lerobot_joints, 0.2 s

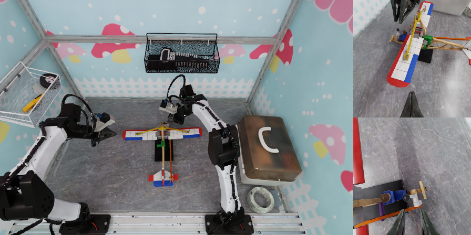R joints 19 128 116 -53 -35 -53, 464 -42 142, 14 65 -75, 98 -18 3, 22. L joints 5 83 71 -57 51 64, 317 200 220, 29 -76 -59, -93 -36 0, 0. Camera -117 -75 883, 63 -1 -78, 0 -100 1
{"right_j1.pos": 19.2, "right_j2.pos": 127.7, "right_j3.pos": 115.7, "right_j4.pos": -52.7, "right_j5.pos": -34.6, "right_j6.pos": -53.1, "right_grip.pos": 22, "left_j1.pos": 4.8, "left_j2.pos": 83.0, "left_j3.pos": 71.3, "left_j4.pos": -56.8, "left_j5.pos": 51.1, "left_j6.pos": 63.6, "left_grip.pos": 0}

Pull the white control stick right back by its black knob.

{"right_j1.pos": 15.9, "right_j2.pos": 125.2, "right_j3.pos": 115.8, "right_j4.pos": -57.5, "right_j5.pos": -36.6, "right_j6.pos": -56.7, "right_grip.pos": 23, "left_j1.pos": 4.8, "left_j2.pos": 83.0, "left_j3.pos": 71.3, "left_j4.pos": -56.8, "left_j5.pos": 51.1, "left_j6.pos": 63.6, "left_grip.pos": 0}
